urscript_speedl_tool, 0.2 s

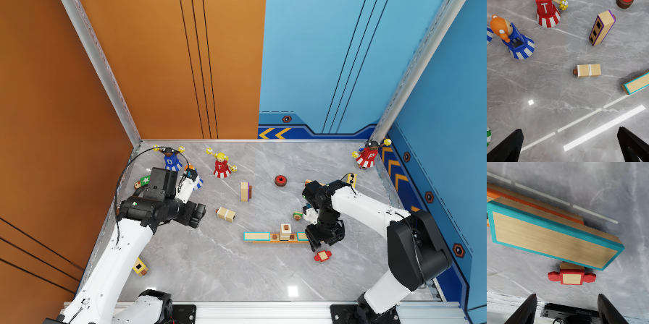R 266 825 324, 6 97 -24, 94 3 34, 61. L -165 680 388, 24 83 50, 90 -1 -43, 93. Camera 883, 0 77 64, 100 0 0

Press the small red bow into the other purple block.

speedl(in_tool([-0.001, 0.003, 0.001, -0.01, 0.01, -0.03]), a=5) # right
rq_move(85) # right
speedl(in_tool([-0.010, 0.002, 0.003, -0.02, -0.06, -0.01]), a=5) # left
rq_move(0) # left
